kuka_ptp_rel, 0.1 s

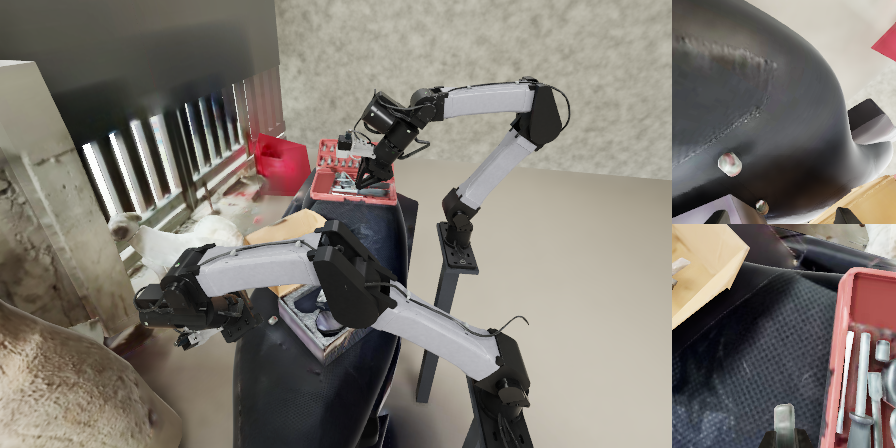R joints 3 59 54 -51 6 -8, 269 -229 183, 56 -7 -83, 12 -98 16, 10. L joints -1 149 135 -82 46 -34, 473 100 58, -11 -71 -70, 62 -60 51, 55. Camera 235 607 625, 9 -82 -56, -99 -11 0

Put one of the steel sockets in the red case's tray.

R: PTP_REL {A1 -3.01, A2 1.46, A3 -0.15, A4 0.92, A5 -1.14, A6 -1.01}
R: GRIP(0.0)
L: GRIP(56.4)
